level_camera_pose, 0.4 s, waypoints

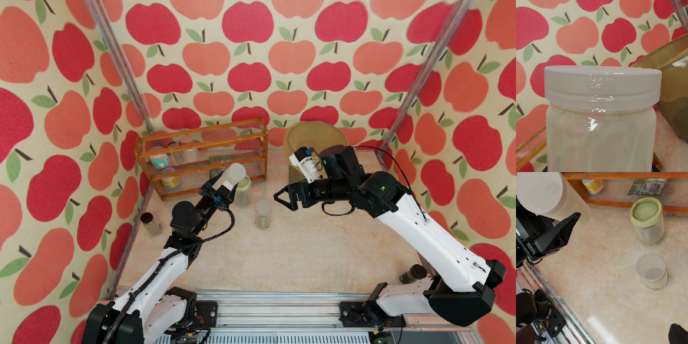R 87 529 377, -69 62 37, 69 41 59, 95. L -94 569 456, 53 -17 83, 75 55 -36, 54. Camera 883, 0 76 65, 100 0 0
R522632344431562537569541559095 L476642364553483583575555464054

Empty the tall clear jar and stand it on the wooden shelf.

R516635358438565545574527562096 L462633374534478592588543478036
